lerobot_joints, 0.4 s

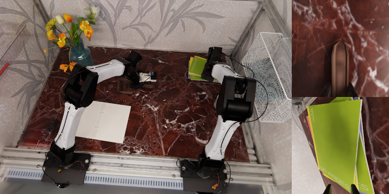R joints -4 115 81 -19 10 102, 510 -366 92, 59 -22 -77, -73 27 -63, 27. L joints -30 133 102 -37 18 55, 429 -6 32, 15 -46 -88, -99 -7 -14, 22. Camera -162 -43 860, 53 2 -85, 6 -100 2
{"right_j1.pos": -3.7, "right_j2.pos": 114.6, "right_j3.pos": 80.9, "right_j4.pos": -18.8, "right_j5.pos": 10.5, "right_j6.pos": 102.3, "right_grip.pos": 28, "left_j1.pos": -29.6, "left_j2.pos": 132.8, "left_j3.pos": 102.0, "left_j4.pos": -36.9, "left_j5.pos": 18.2, "left_j6.pos": 54.6, "left_grip.pos": 24}

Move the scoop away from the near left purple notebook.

{"right_j1.pos": -3.7, "right_j2.pos": 114.6, "right_j3.pos": 80.9, "right_j4.pos": -18.8, "right_j5.pos": 10.5, "right_j6.pos": 102.3, "right_grip.pos": 28, "left_j1.pos": -30.4, "left_j2.pos": 135.9, "left_j3.pos": 106.2, "left_j4.pos": -35.7, "left_j5.pos": 21.4, "left_j6.pos": 56.9, "left_grip.pos": 6}
